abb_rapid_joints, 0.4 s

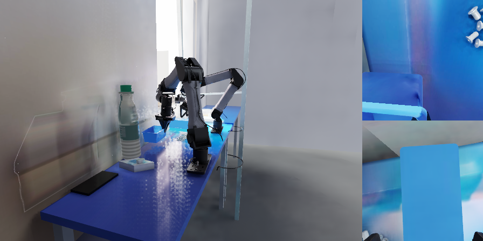R joints 15 57 42 -50 8 25, 227 -265 112, 43 -2 -90, -17 -98 -6, 92. L joints -47 105 78 -55 -1 44, 255 52 75, 11 -7 -99, -99 1 -11, 3. Camera -152 1117 350, 27 -94 -19, -96 -28 0
T_ROB_R: MoveAbsJ [15.5,57.3,42.0,-49.7,8.4,24.5], vmax, fine, tool0;
T_ROB_R: g_MoveTo 91.8;
T_ROB_L: MoveAbsJ [-46.7,104.5,77.5,-55.1,-1.2,44.1], vmax, fine, tool0;
T_ROB_L: g_MoveTo 2.8;

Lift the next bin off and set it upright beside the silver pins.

T_ROB_R: MoveAbsJ [16.6,57.5,38.7,-44.1,13.2,22.9], vmax, fine, tool0;
T_ROB_R: g_MoveTo 92.0;
T_ROB_L: MoveAbsJ [-47.0,105.4,78.8,-60.1,-3.0,44.4], vmax, fine, tool0;
T_ROB_L: g_MoveTo 0.0;
